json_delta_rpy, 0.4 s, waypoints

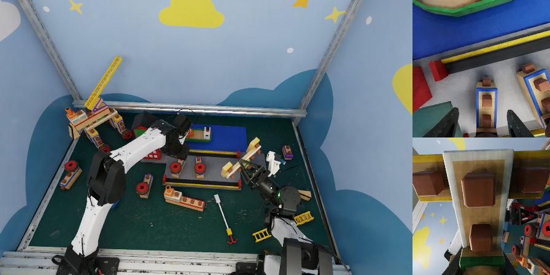R 295 -208 250, 65 74 17, 29 -3 -96, 31. L 438 32 77, 25 -11 -96, -27 -96 4, 57. Camera -115 -76 901, 62 -1 -78, 3 -100 3

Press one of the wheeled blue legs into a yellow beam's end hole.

{"right": {"position": {"x": 0.6, "y": 1.0, "z": 3.9}, "rotation": {"roll": -0.2, "pitch": -0.3, "yaw": 0.4}, "grip": 0.00}, "left": {"position": {"x": -8.8, "y": 0.9, "z": -12.9}, "rotation": {"roll": 3.0, "pitch": 1.4, "yaw": 0.5}, "grip": 0.63}}
